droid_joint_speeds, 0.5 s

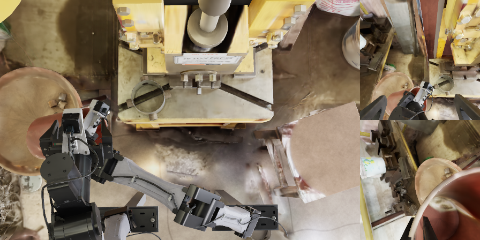R joints 65 126 112 -27 19 97, 306 331 176, 59 49 -64, -39 -52 -76, 12. L joints 14 77 127 -85 7 11, 270 233 470, 82 8 -57, 3 -100 -9, 92. Camera 208 35 1365, 8 -2 -100, -1 -100 2

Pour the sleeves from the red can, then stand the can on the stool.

[-0.01, -0.25, -0.12, -0.41, 0.06, 0.10, 1.00, 0.00, 0.00, 0.00, 0.00, 0.00, 0.00, 0.00]
